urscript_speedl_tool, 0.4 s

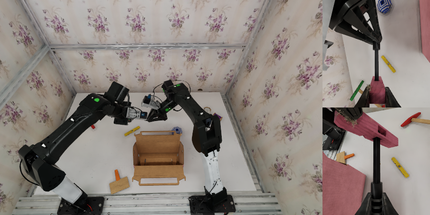R -56 685 501, -75 62 -23, -12 21 97, 15. L -138 621 470, 31 84 44, -12 49 -86, 22. Camera 885, 1 76 65, 100 -1 0

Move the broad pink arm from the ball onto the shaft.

speedl(in_tool([0.002, 0.000, 0.001, 0.00, 0.00, 0.00]), a=5) # right
rq_move(255) # right
speedl(in_tool([0.033, -0.001, 0.021, 0.00, 0.00, 0.00]), a=5) # left
rq_move(255) # left
